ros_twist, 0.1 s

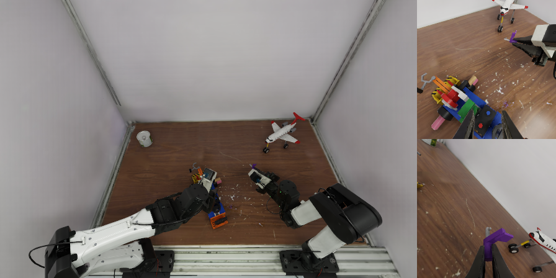R 335 -145 107, 87 45 -18, 46 -65 60, 11. L 213 53 186, 68 -47 -56, -55 -83 4, 32. Camera -110 37 879, 64 3 -77, 1 -100 -4

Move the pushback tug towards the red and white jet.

right_twist: {linear: {x: -0.002, y: 0.004, z: -0.004}, angular: {x: 0.05, y: 0.00, z: -0.01}}
right_gripper: {position: 0.005}
left_twist: {linear: {x: -0.016, y: 0.021, z: -0.162}, angular: {x: 0.08, y: 0.03, z: 0.05}}
left_gripper: {position: 0.032}
